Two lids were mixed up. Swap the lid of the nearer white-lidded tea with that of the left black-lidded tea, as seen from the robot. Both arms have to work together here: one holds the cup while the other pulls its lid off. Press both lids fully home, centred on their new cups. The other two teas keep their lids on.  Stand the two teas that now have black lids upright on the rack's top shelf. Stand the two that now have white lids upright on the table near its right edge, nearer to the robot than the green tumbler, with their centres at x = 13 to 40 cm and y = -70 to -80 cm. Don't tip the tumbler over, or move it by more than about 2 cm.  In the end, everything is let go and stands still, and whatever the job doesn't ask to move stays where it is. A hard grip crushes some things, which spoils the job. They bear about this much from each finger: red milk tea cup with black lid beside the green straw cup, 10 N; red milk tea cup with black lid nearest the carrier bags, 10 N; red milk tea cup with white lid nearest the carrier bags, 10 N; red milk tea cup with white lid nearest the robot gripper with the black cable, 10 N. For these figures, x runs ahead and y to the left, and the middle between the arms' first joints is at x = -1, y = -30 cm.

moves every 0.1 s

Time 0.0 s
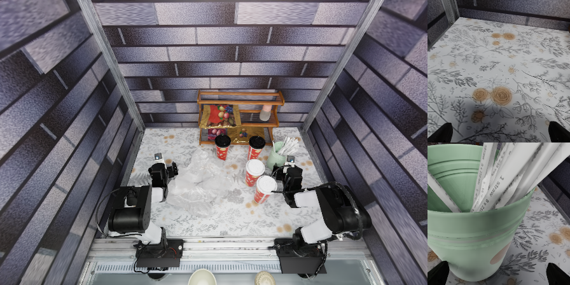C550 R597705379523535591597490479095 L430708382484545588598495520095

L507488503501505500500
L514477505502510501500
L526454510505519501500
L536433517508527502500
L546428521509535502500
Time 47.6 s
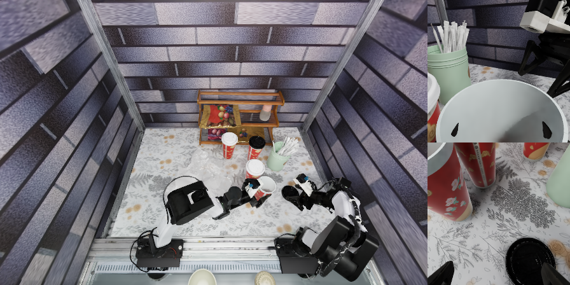C550 R594702338448568552573504568086 L561694341591503541541500409079

R540541521507524498500
R533529519506519498500
R527522515506515497500
R519512511505510498500
R513508507503507498500
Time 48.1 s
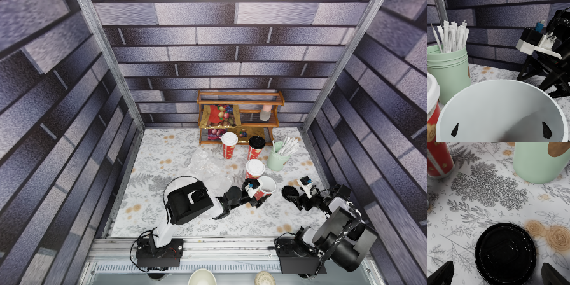C550 R603712342460566563584500554086 L561694341591503541541500409079

R508504504502504499500
R505505501501503500500
R503505500
R502505499
R501504499
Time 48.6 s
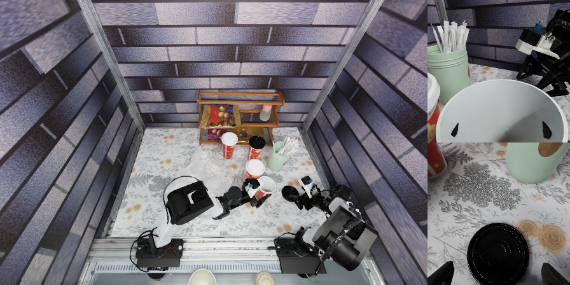C550 R604713343462566565586499552086 L561694341591503541541500409079

R500503499
hold
hold
hold
hold
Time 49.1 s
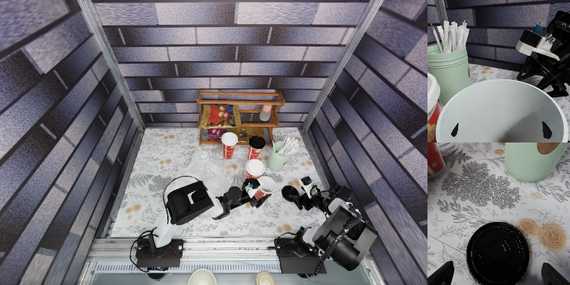C550 R604713343462566565586499551086 L561694341591503541541500409079

R495507506
R491514513
R491517514
R495516514
R503512512502502497500
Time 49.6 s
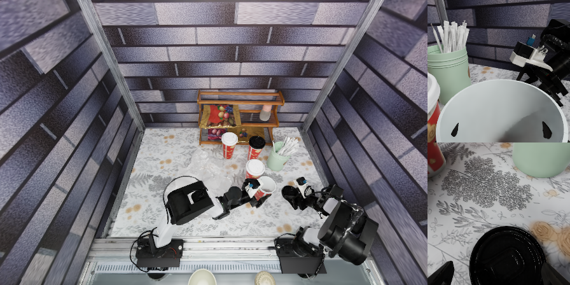C550 R600719345460566564586503551086 L561694341591503541541500409079

R504510511503502497500
R504510508503501497500
R503510506502500497500
R503506505502499497500
R502502505502499497500
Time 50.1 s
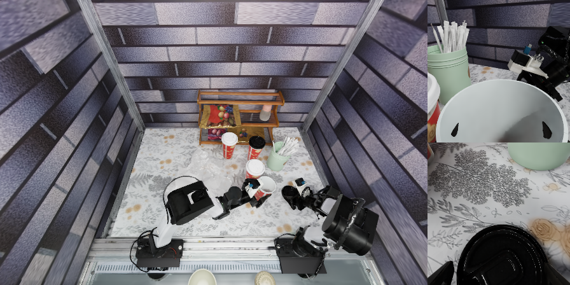C550 R601724346461566565587502549086 L561694341591503541541500409079

R501499504502499497495
R500499503501499498495
R500499502501499498495
R500499502501499498495
R500499502501499498495
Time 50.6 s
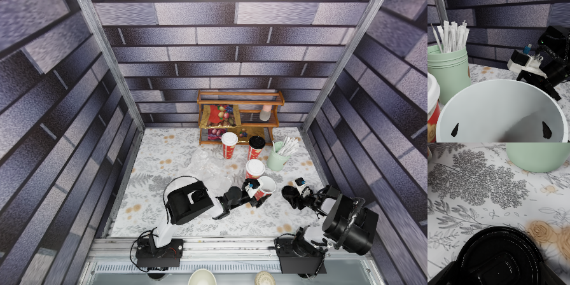C550 R602724347462565565587501550077 L561694341591503541541500409079

R500500501500499499495
R500500501500499499495
R500499501500500499495
R500499501500500500495
R501499500500500500495
